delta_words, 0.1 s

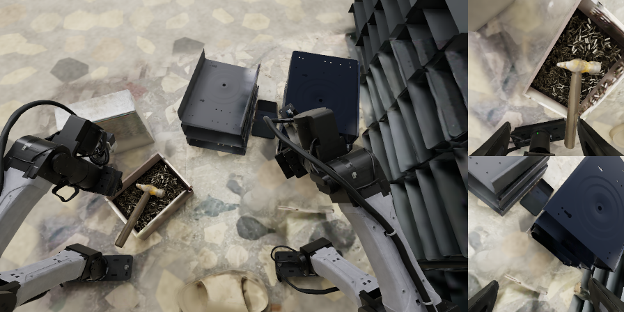R 169 584 281, 3 80 60, 85 -34 40, 92. L -329 677 219, 1 99 12, 98 2 -21, 69. Camera 875, 1 91 40, 100 -1 0

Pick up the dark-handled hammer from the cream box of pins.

R left 15 near 5 tipaway 4 ccw 4 tipright 5 L right 25 down 23 near 14 tipnear 3 cw 1 close 3
